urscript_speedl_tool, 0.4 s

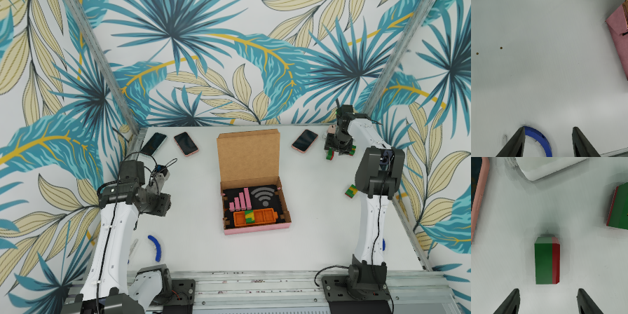R 423 798 663, 8 97 24, 95 0 -31, 52. L -253 688 356, 10 91 41, 97 0 -24, 45. Camera 859, -1 78 62, 100 2 0

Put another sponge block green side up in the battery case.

speedl(in_tool([-0.007, -0.002, 0.054, 0.00, 0.00, 0.00]), a=5) # right
rq_move(114) # right
speedl(in_tool([0.000, 0.000, 0.000, 0.00, 0.00, 0.00]), a=5) # left
rq_move(132) # left
